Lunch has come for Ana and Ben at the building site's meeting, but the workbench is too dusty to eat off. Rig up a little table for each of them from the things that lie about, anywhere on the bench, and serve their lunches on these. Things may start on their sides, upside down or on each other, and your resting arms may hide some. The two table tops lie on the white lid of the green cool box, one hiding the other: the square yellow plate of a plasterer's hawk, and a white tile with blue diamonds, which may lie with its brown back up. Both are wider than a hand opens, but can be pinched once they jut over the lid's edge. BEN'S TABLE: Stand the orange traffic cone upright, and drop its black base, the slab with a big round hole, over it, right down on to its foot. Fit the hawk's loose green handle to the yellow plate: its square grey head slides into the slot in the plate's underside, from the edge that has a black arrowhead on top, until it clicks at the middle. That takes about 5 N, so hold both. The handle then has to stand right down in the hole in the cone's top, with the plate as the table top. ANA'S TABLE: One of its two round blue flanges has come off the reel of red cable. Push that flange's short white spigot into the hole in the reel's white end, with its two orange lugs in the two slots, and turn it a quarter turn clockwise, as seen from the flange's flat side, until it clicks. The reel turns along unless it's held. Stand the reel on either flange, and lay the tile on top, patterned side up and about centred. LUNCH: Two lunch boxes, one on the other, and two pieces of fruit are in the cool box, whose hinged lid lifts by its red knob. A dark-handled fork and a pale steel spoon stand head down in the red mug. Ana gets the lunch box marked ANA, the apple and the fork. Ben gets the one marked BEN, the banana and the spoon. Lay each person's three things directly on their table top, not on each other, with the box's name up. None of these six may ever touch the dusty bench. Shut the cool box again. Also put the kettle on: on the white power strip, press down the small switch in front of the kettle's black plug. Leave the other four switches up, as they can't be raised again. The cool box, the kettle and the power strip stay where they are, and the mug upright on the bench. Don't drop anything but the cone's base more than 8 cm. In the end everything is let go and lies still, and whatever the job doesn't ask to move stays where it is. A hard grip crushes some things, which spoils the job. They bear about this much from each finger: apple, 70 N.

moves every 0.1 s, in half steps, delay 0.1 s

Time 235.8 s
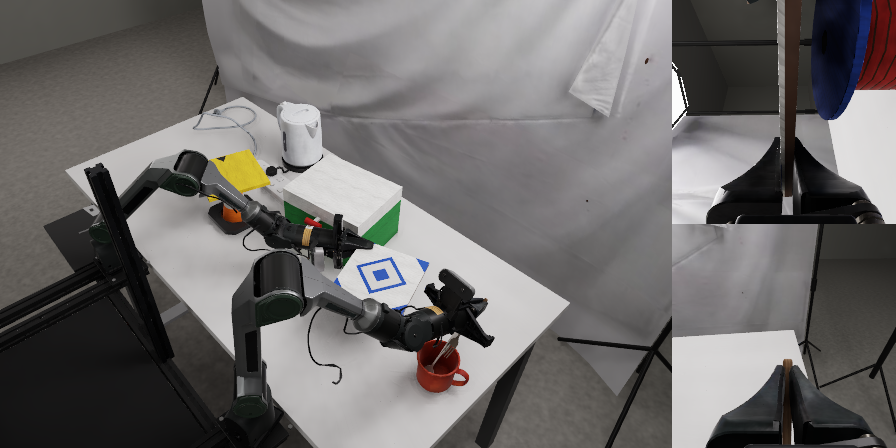C542 R570712423578534553556500417005 L519726477597502476499600501007

L504522504
L504520502494500502494
L502520502492500502494
L502522502492500502494
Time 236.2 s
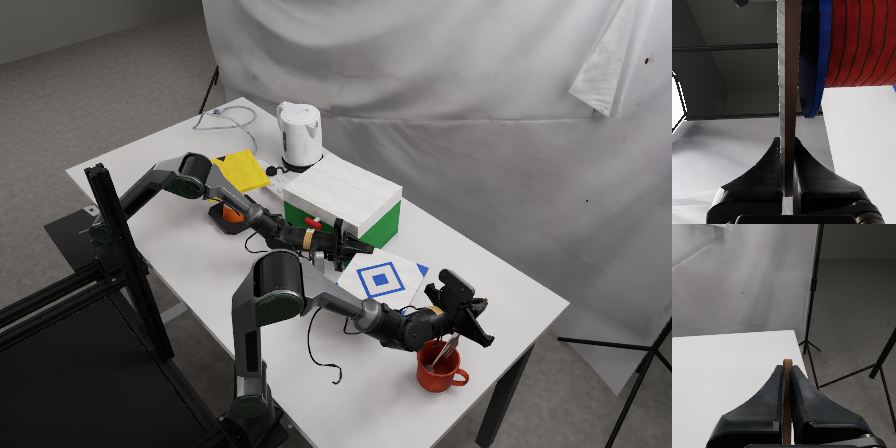C542 R570712423578534553556500417005 L519729477597502476499600503007

L502524502492500502494
L502520504492500502494
L502512504492500502494
L502510504494500504494
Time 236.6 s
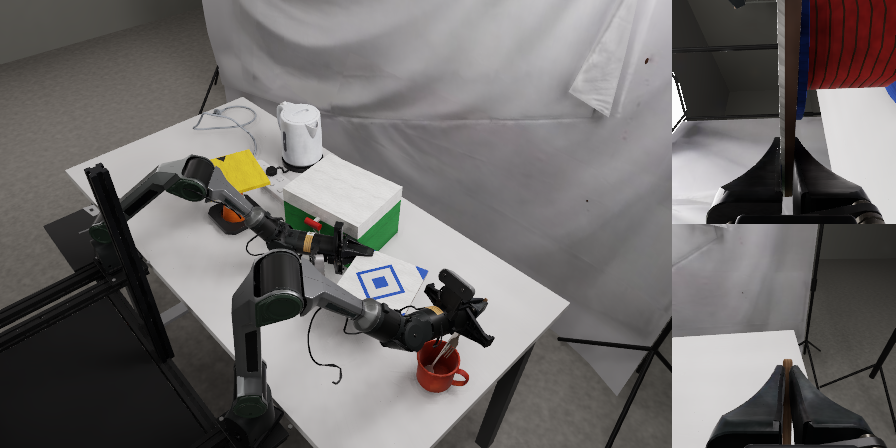C542 R570712423578534553556500417005 L519731477597501475500600503007

L502510504494498504494
L502512504492498504494
L500512504492498504494
L500510504494498504494
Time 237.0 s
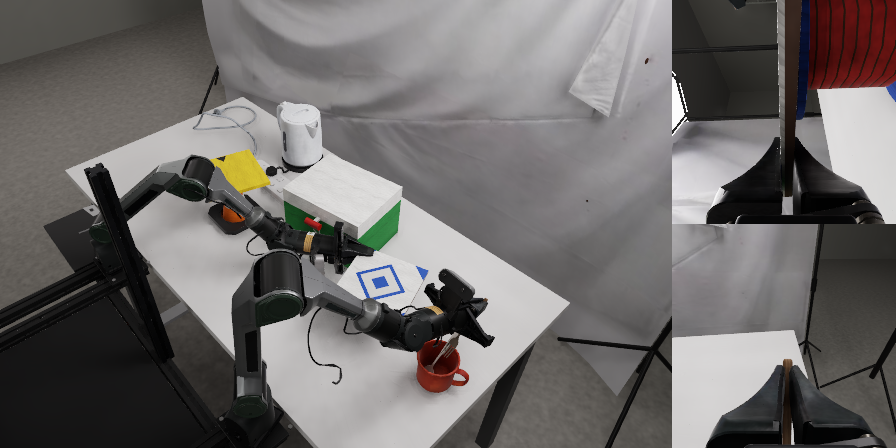C542 R570712423578534553556500417005 L519731477597501475500600502007

L500508502496498504494
L500506502
L500506502
L500504500
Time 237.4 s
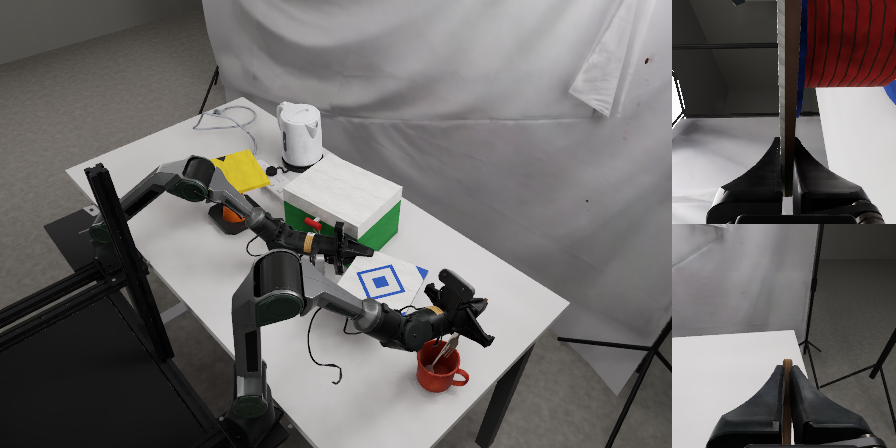C542 R570712423578534553556500417005 L519731477597501476499600500007

hold
hold
R518500497492506500495 L500504498
R534500493482514499495 L500508498
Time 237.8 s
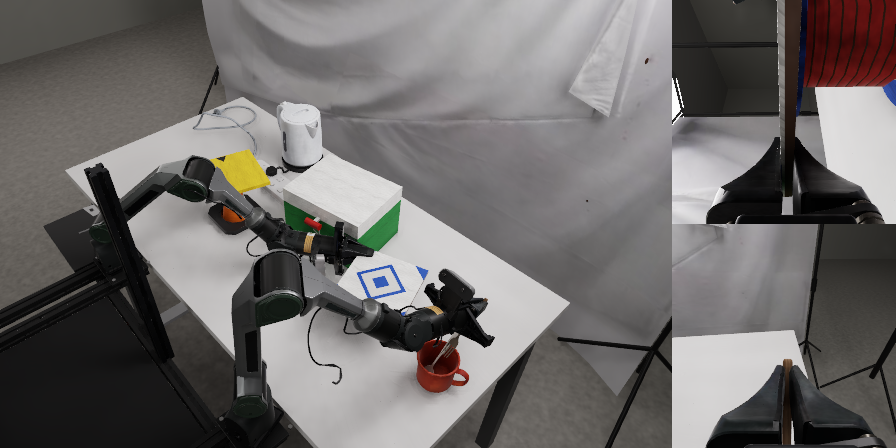C542 R570712423578535553556500417005 L519732478597501476499600500007

R550502492470522501495 L500506500500500502520
R558510490464526505495 L500506500500500502520
R550524498460526513495 L474508507502500502515
R538532505459522521495 L448508512
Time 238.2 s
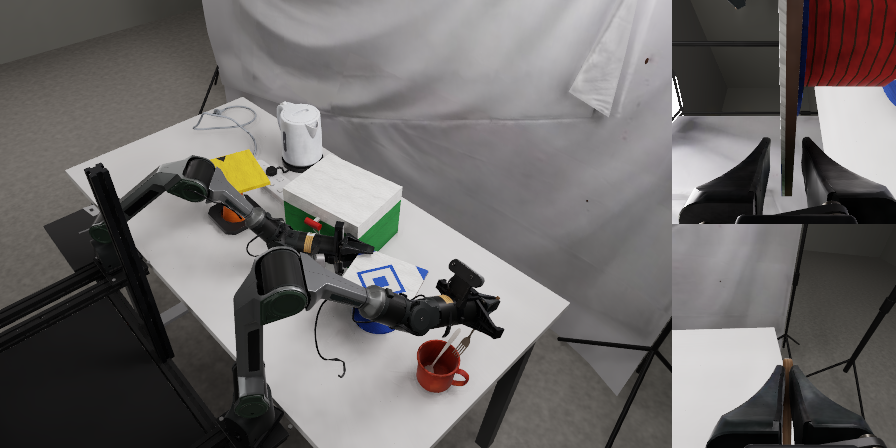C542 R578712423583542537547484413005 L519732478597502476498600499026

R515540522461514531495 L432510514
R497546534463508537495 L427506520
R477548547469498541495 L452502515
R460548557473490543495 L474500509
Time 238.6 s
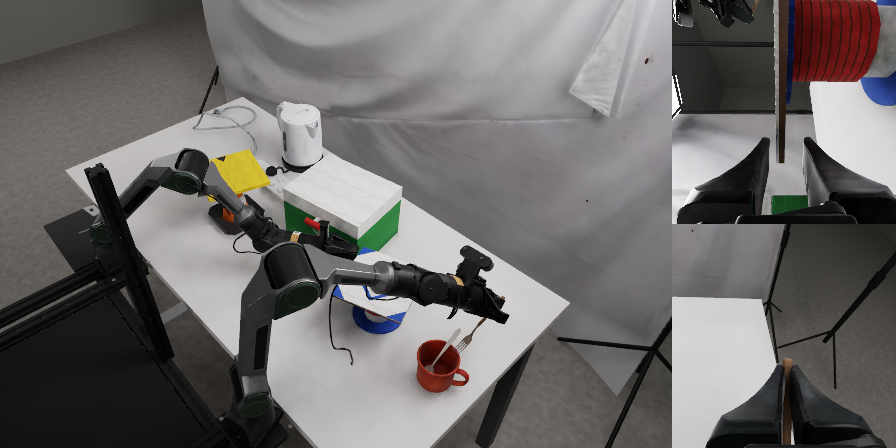C542 R579717428576561522546474415005 L508733480597502476497600498026

R448544564479484543495 L490500502
R442540568481480541495 L494500500
R452532551487484532495 L494502500
R450526551489482528495 L494504500
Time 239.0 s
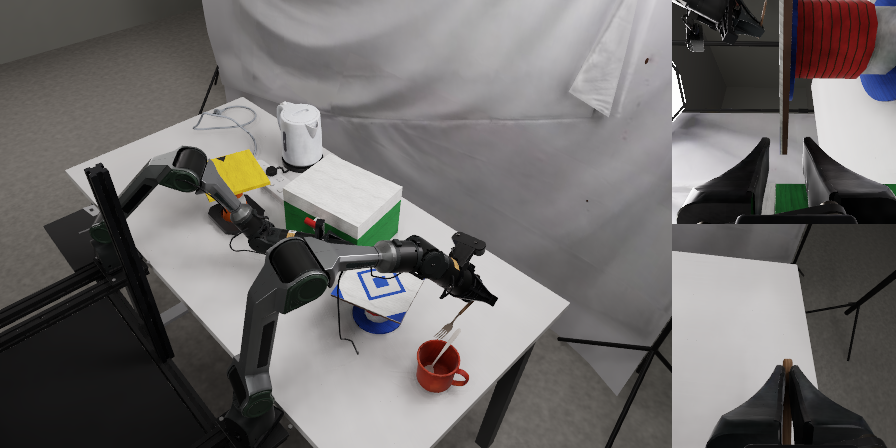C542 R570721439559578522559477422005 L508732480597502476498600499026

R444524554491478530495 L496504500
R451520549491480526495
R442518554493476528495
R436516556495474528495
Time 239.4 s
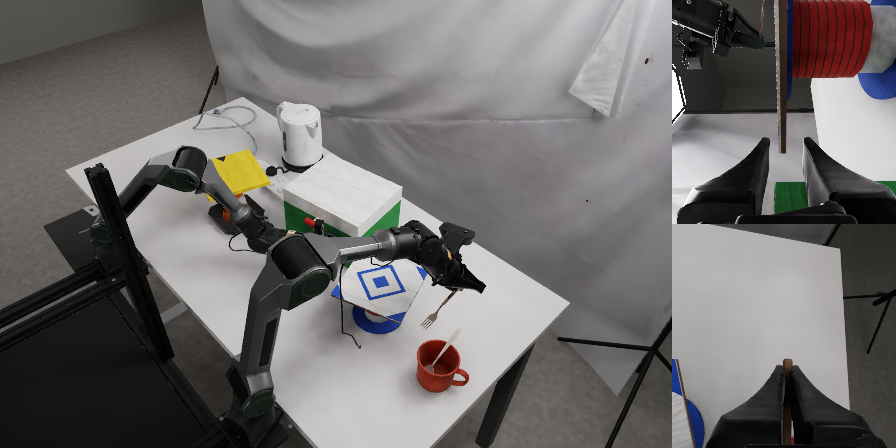C542 R562723446547585524569482430005 L507732480597502476498600500026

R443514548495476526495
R438512552497476526495
R441510548497476524495
R443510544497476522495
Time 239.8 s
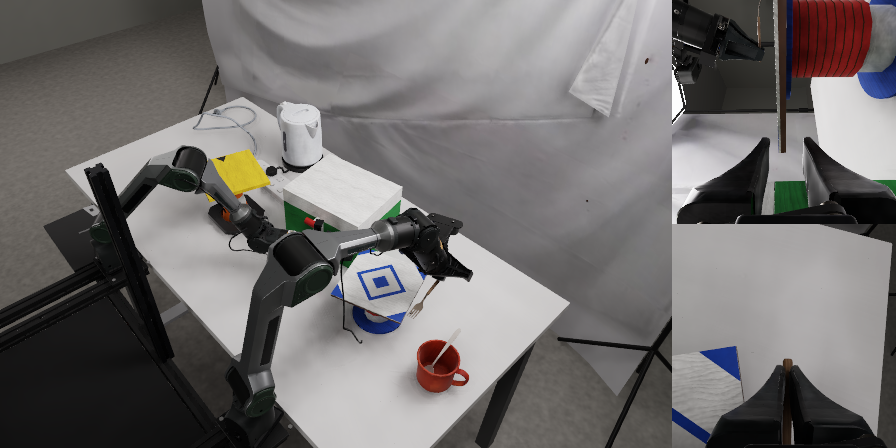C542 R553724454532590528579490440005 L507732480597502476498600500026

R457508533497482518495
R465516525498484514495
R469520521498486512495
R471522521498486512495
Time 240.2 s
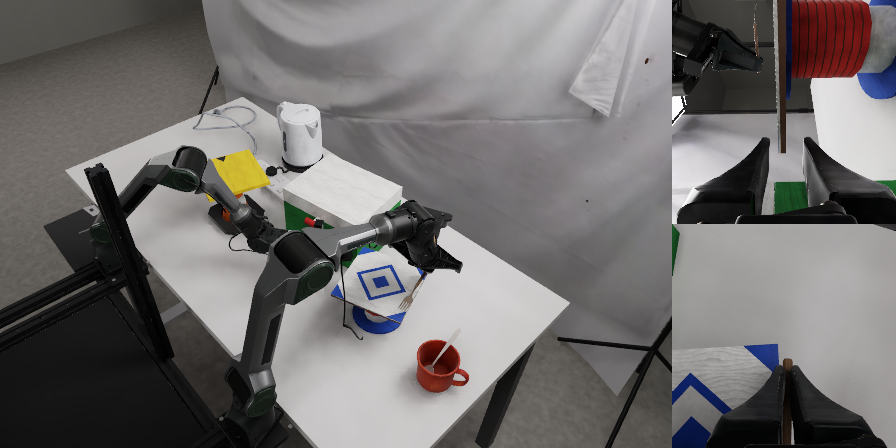C542 R548724458524592530585496447005 L507732480597502476498600500026

R473524517498488512495
R478520513498492510495
R486520510500494506495
R490524506500496506495
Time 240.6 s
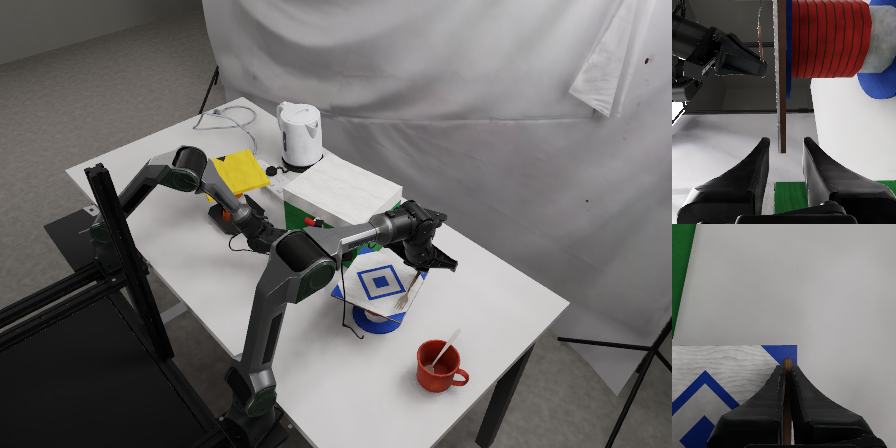C542 R545726460520593531587498450005 L507732480597502476498600500026

R492528504498496506495
R494532504
R494526502
R494522502
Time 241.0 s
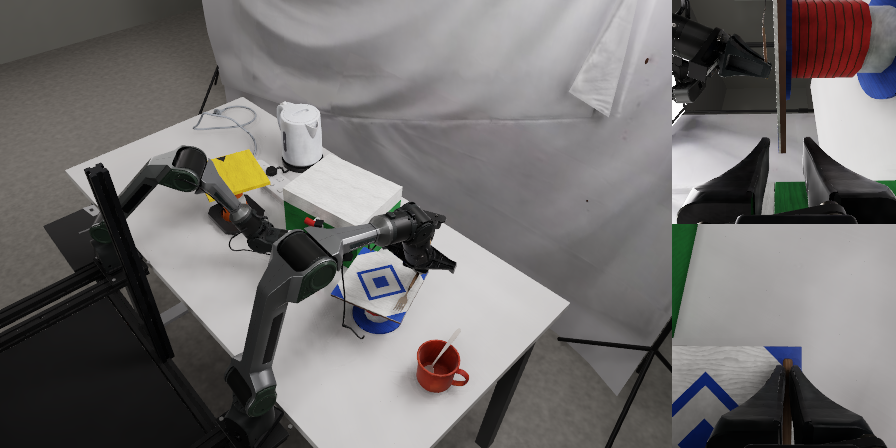C542 R545728460519593531587499451005 L507732480597502476498600500026

R492516502
R494514502
R492514502
R492514502
R494512502
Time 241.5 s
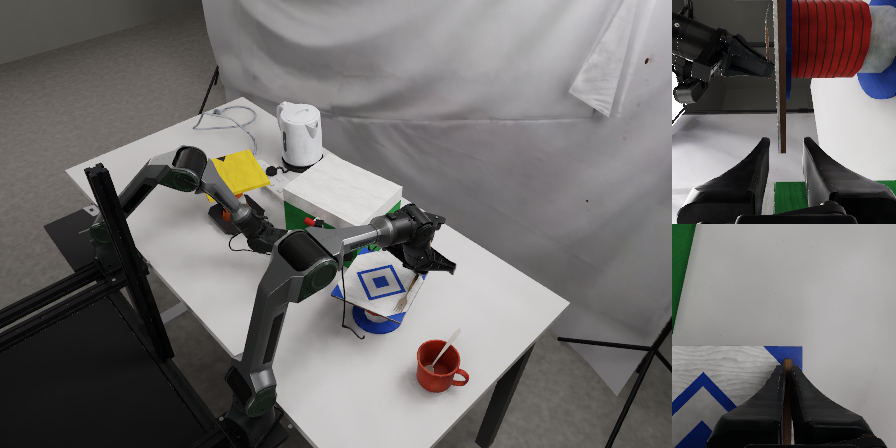C542 R544729460518593531587499451005 L507732480597502476498600500026

R496508502
R498504500
hold
hold
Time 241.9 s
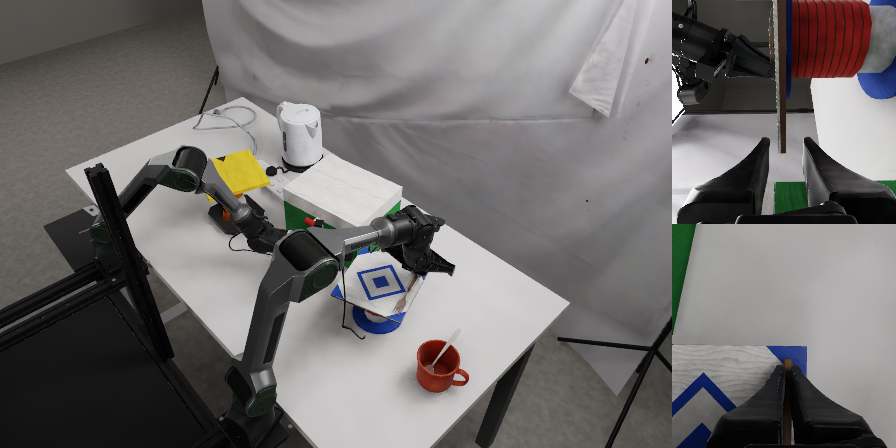C542 R544730461517594531588500452005 L507732480597502476498600500026

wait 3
R498500500500500500514
R498500500500500500511
R498500500500500500507
hold
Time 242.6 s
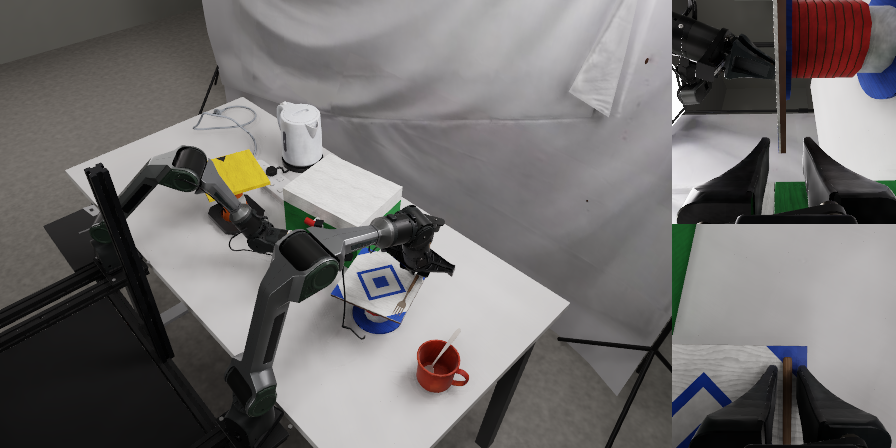C542 R544730460517594531588500452016 L507732480597502476498600500026

hold
hold
R496468492
R490438484
R505440458506508496507
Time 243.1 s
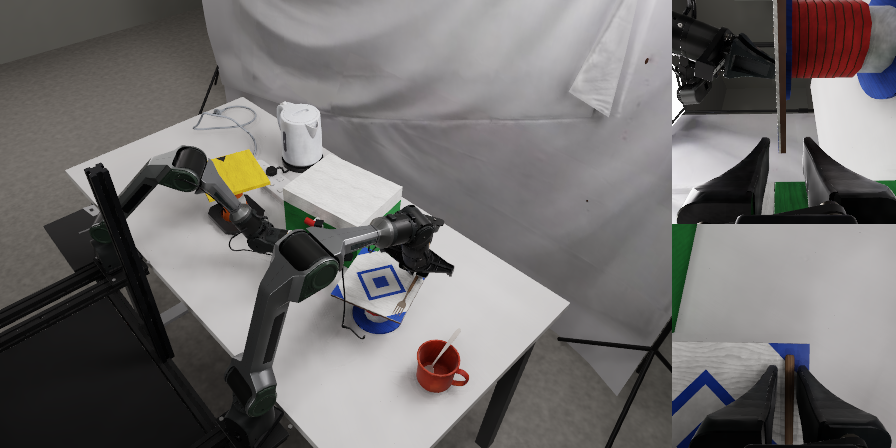C542 R542728460515594530588501453016 L507732480597502476498600500026

R526450439512518492507
R542470423516522492500
R545492417514526492500
R542502419514526488500
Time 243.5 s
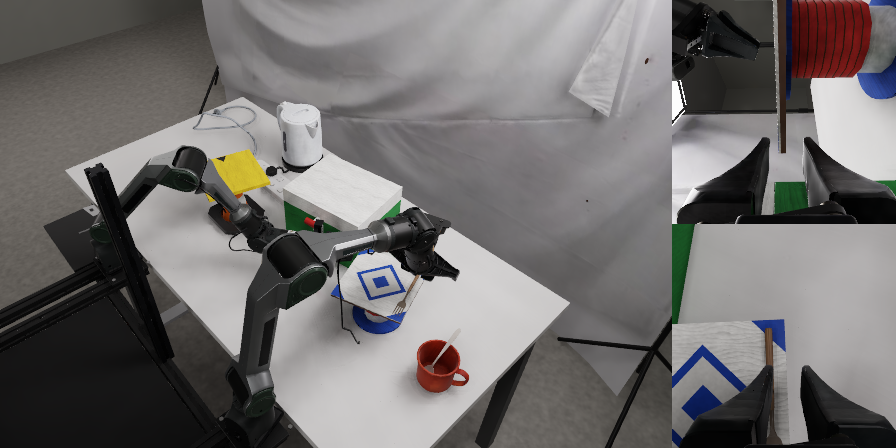C542 R546723449520592534583502444022 L507732480597502476498600500026

R540506419514526486500
R534502439510520488500
R530500437508520488500
R526502433508522488500
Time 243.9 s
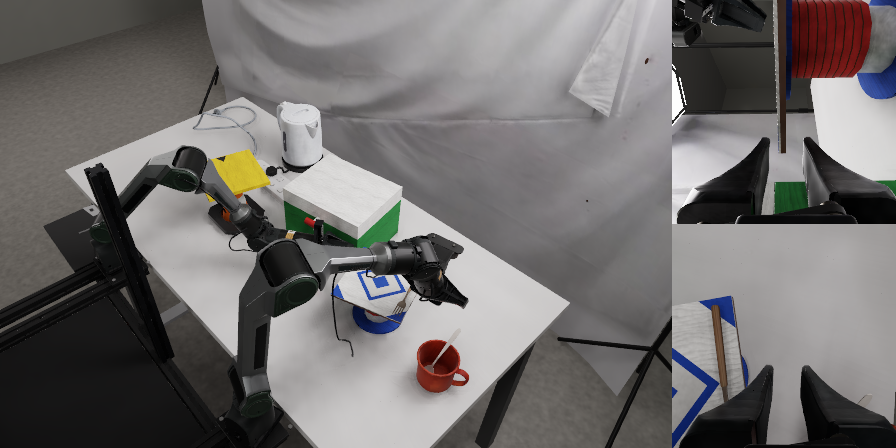C542 R550725438528589536576503435022 L507732480597502476498600500026

R526502429508524488500
R524502437506522488500
R519498457504514490500
R515496464502512490500
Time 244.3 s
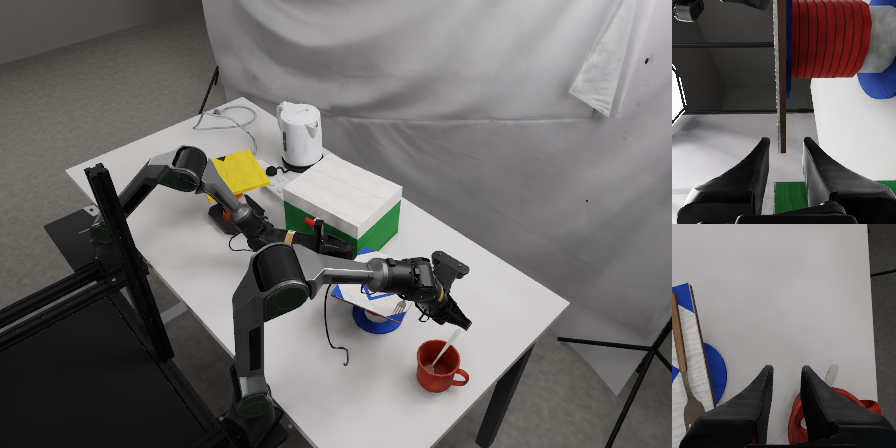C542 R552727429535587535568502427022 L507732480597502476498600500026

R513496466502512492500
R513496466502512492500
R513496468502510492500
R511494472502508492500
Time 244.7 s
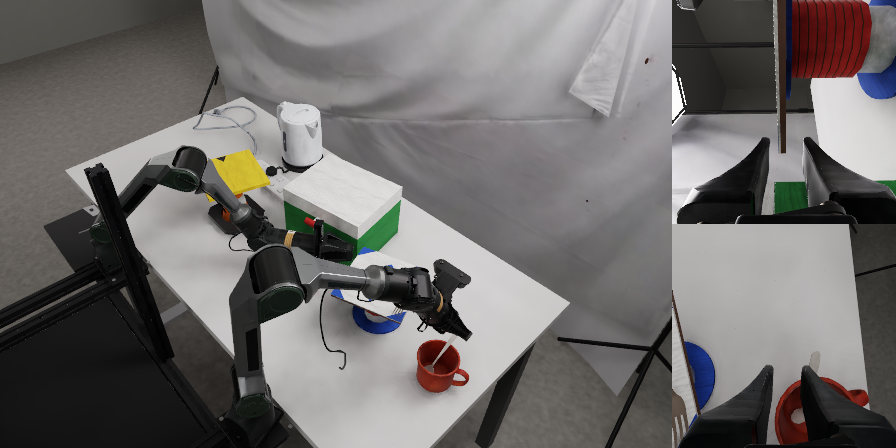C542 R553728425539586534564502423022 L507732480597502476498600500026

R511494474500508494500
R511494476500508494500
R511494476500508494500
R509494478500508494500
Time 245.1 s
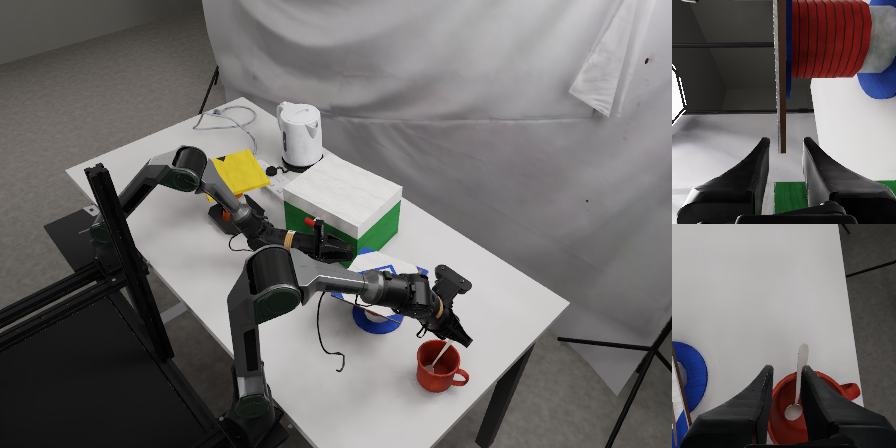C542 R553728422541585533562501422022 L507732480597502476498600500026

R508494484500506494500
R508492490500504494500
R508492492
R508490492
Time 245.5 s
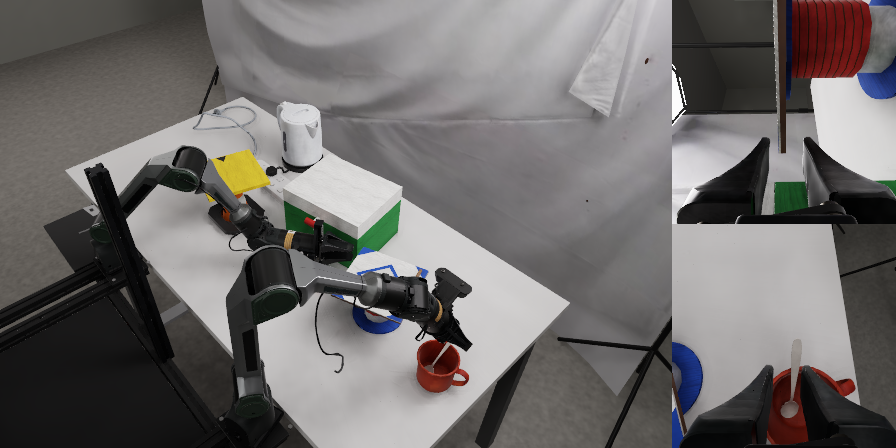C542 R554729421542585533561501421022 L507732480597502476498600500026

R508490492
R508492494
R506496496
R504498498
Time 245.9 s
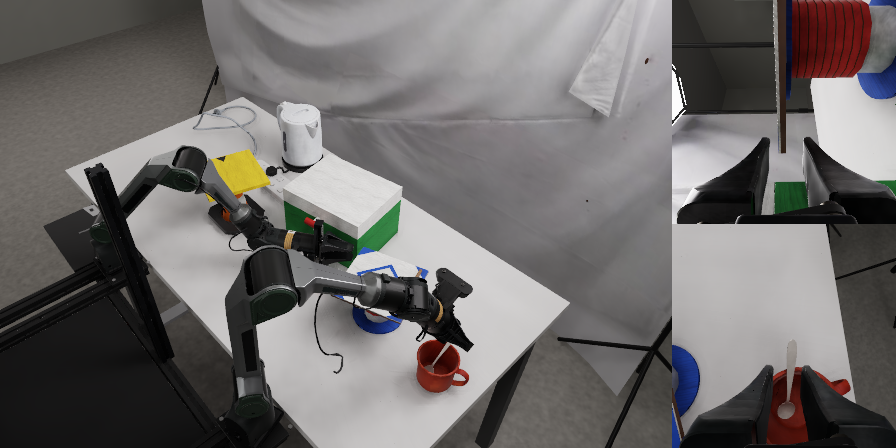C542 R554728420543584532560500420022 L507732480597502476498600500026

hold
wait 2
R514516506502502500500
R526536511502504500500
R533552517
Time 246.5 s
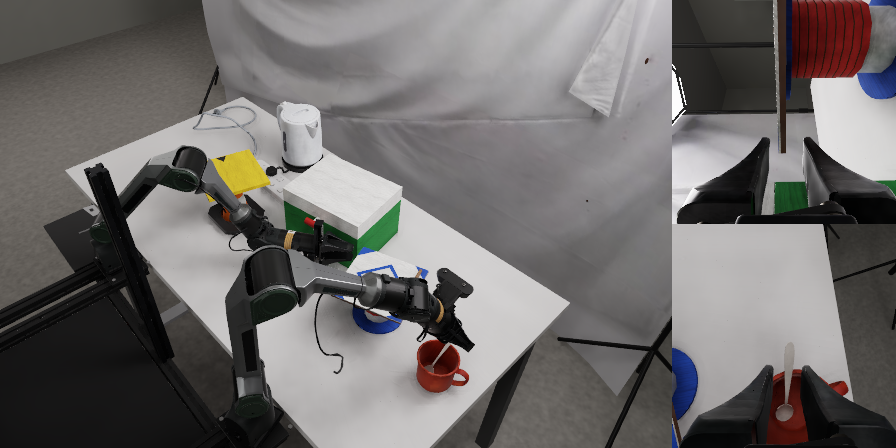C542 R556729420545583533559500419022 L507732480597502476498600500026

R535558523
R525538519
R514518514
R508504510
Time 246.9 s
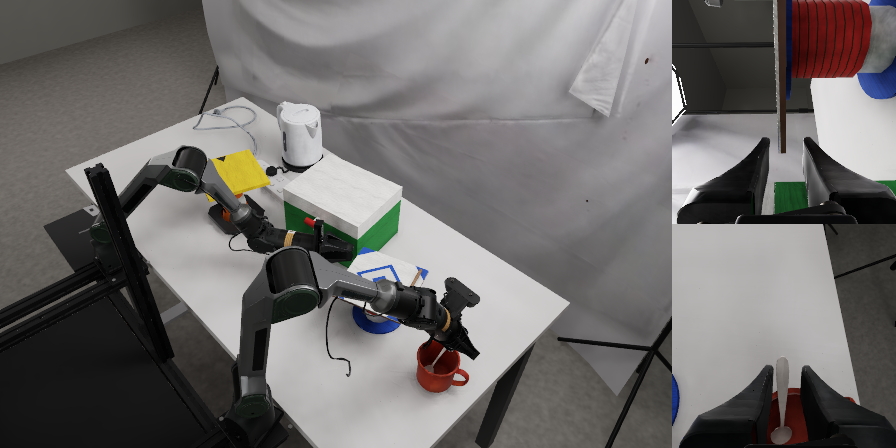C542 R560736421544584532558500418022 L507732480597502476498600500026

R504502510
R504502508
R504504508
R502504506500500500478
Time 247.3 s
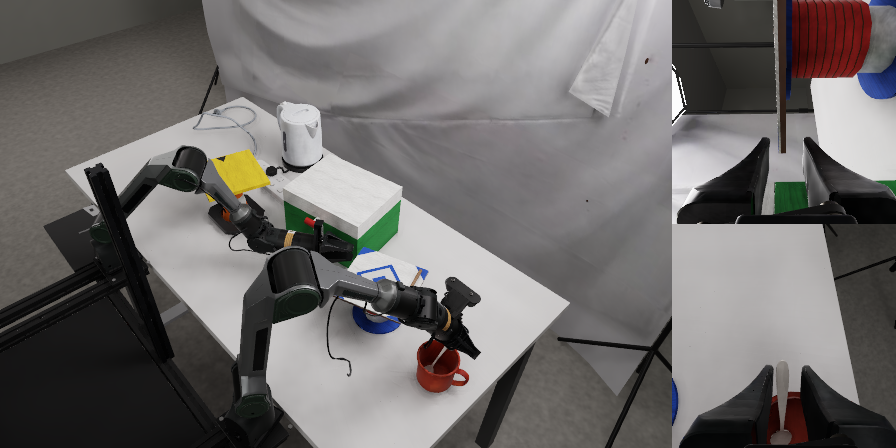C542 R560736422545584532558500419022 L507732480597502476498600500026

R500502504500500500478
R500500502500500500490
R500502500500500500491
R500502500500500500491
hold
R506484504
R512466510
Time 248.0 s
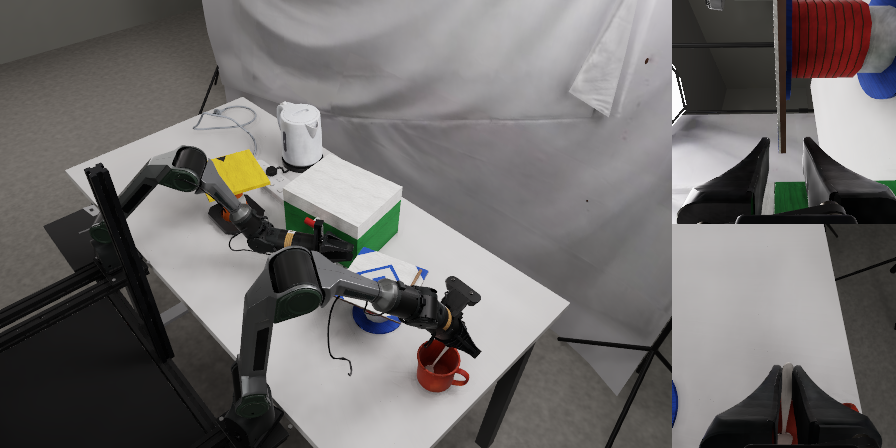C542 R561736423545583532558500419009 L507732480597502476498600500026

R514440514
R512426512
R512416510
R512408510
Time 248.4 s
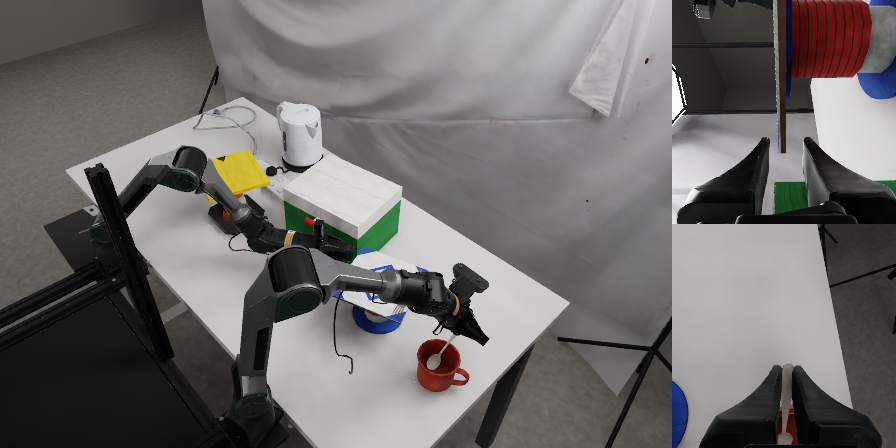C542 R565726426545583533558500419009 L507732480597502476498600500026

R508414508
R506422506
R500450502
R496474498
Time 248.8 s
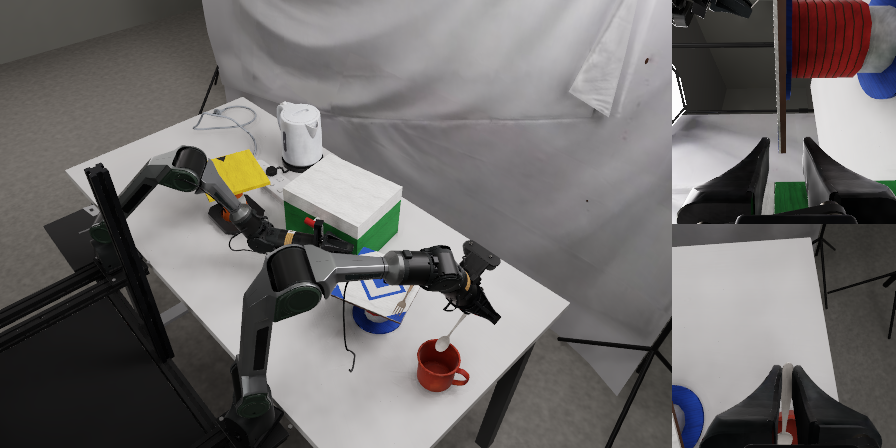C542 R567714428545583533558500419009 L507732480597502476498600500026

R492492496
R494494494
R494494494
R494494496
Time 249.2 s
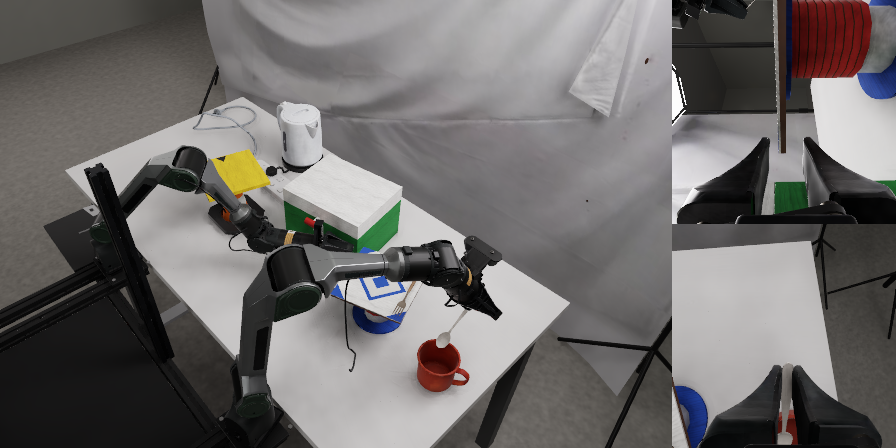C542 R567714428544583532558500419009 L507732480597502476498600500026

R496492496
R498494496
R498496498
hold
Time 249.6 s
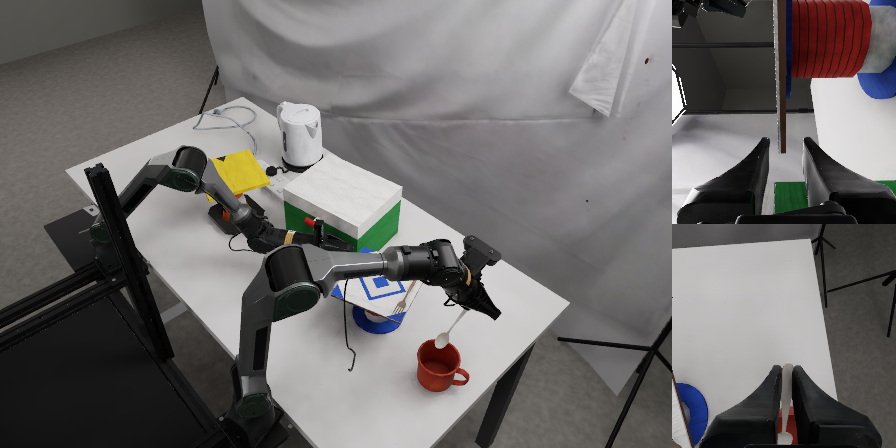C542 R567713427544584532558500419009 L507732480597502476498600500026

hold
hold
hold
R481482519498490496491 L482480501490496504500
R461464541496478492491 L466462501480492507500
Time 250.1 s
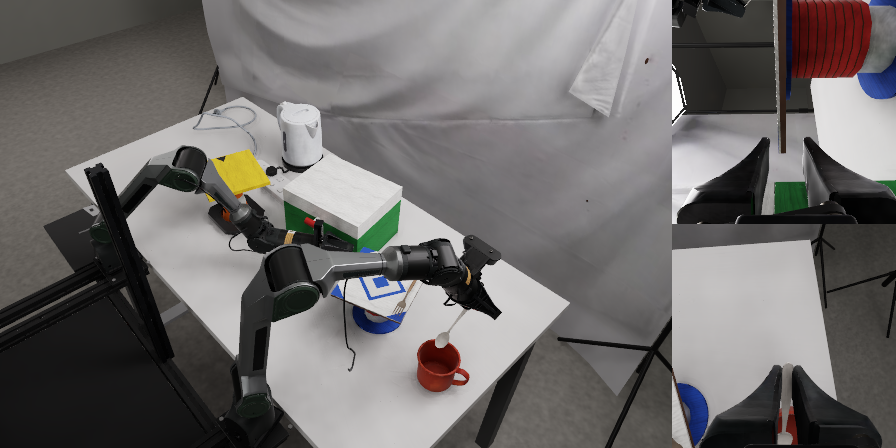C542 R566713428545583532559500419009 L507732480597502476498600500026

R444454552494470490491 L452452501472488509500
R438456554494466490491 L448452498470488511500
R436462550492468492491 L446460498470488513500
R434470550492466492491 L444466504470486513500
